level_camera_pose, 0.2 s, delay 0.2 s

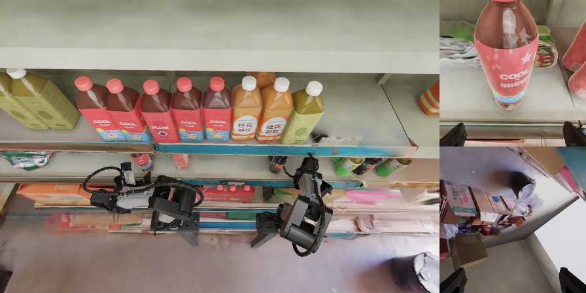R 438 909 263, 66 71 -23, 68 -44 59, 92. L -352 850 361, 1 47 88, 100 -2 0, 93. Camera 1297, 0 86 51, 100 0 0
R610727316566571477568456559092 L412713340501547588600498500093

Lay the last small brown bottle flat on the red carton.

R611728320565574482570451552093 L410710341503541591600498498093
